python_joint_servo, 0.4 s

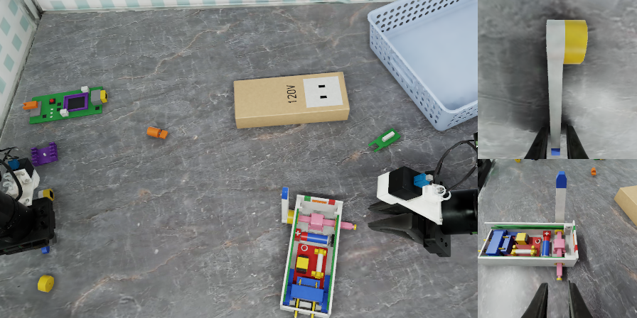R joints 10 83 32 -13 -54 -61, 239 -128 82, 12 83 -54, 99 -13 1, 21. L joints 26 89 42 -40 1 12, 213 407 16, 4 0 -100, 28 -96 1, 19. Camera -1 5 713, 47 11 -88, 6 -99 -9
right.servo_j([0.172, 1.456, 0.563, -0.235, -0.943, -1.057])
right.gripper.move(0.021)
left.servo_j([0.454, 1.557, 0.733, -0.706, 0.013, 0.202])
left.gripper.move(0.019)

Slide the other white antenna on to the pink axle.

right.gripper.move(0.022)
left.servo_j([0.457, 1.547, 0.749, -0.731, 0.014, 0.205])
left.gripper.move(0.000)
